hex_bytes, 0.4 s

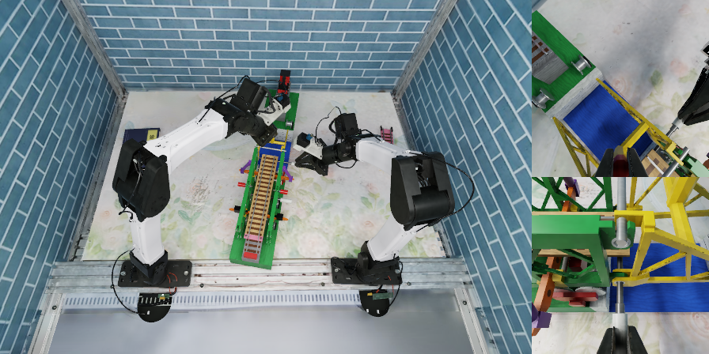R 126 784 499, -78 62 14, 17 0 99, 11. L 37 702 554, 53 76 37, 57 0 -82, 12. Camera 890, 2 87 49, 100 -2 0

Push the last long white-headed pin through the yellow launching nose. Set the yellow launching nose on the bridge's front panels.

8247FB824800800800FFF800800800800800800FFF
